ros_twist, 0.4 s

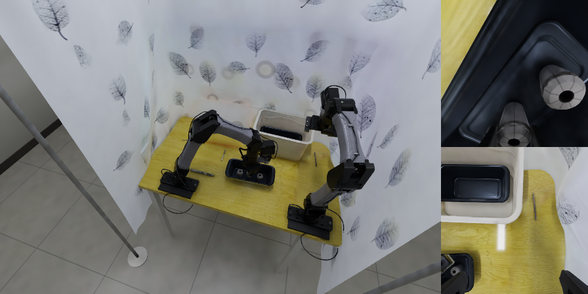R 269 -272 309, 45 0 -89, 2 -100 1, 92. L 152 -8 46, 0 -1 -100, -76 -65 0, 33. Camera -570 -74 998, 65 21 -73, 31 -95 0

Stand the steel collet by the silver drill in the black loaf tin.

right_twist: {linear: {x: 0.000, y: 0.000, z: 0.000}, angular: {x: 0.00, y: 0.00, z: 0.00}}
right_gripper: {position: 0.092}
left_twist: {linear: {x: -0.001, y: 0.000, z: 0.001}, angular: {x: 0.00, y: 0.00, z: 0.00}}
left_gripper: {position: 0.000}
